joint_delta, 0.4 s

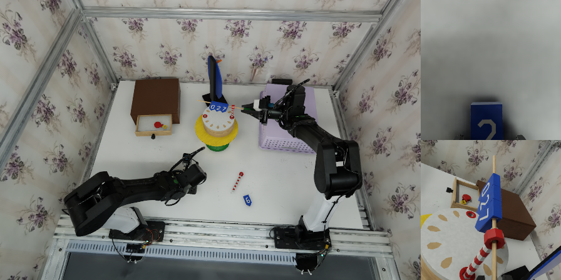R joints 8 108 71 13 -70 -48, 423 -79 224, 18 97 -14, 89 -10 45, 11. L joints -52 80 30 -20 -21 -45, 203 138 15, 49 -3 -87, -8 -100 -1, 35. Camera -140 16 950, 50 3 -86, 5 -100 -1

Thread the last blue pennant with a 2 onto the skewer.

R500500500500500500489 L500500500500500500477
